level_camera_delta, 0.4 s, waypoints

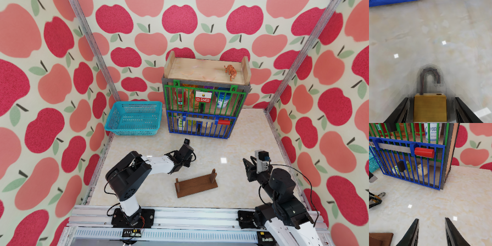R 301 661 305, -23 33 91, 97 0 25, 35. L 3 850 413, 21 79 58, 94 0 -34, 57. Camera 867, 0 78 62, 100 0 0

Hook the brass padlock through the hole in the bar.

R499489505502502501515 L503481503501501497443
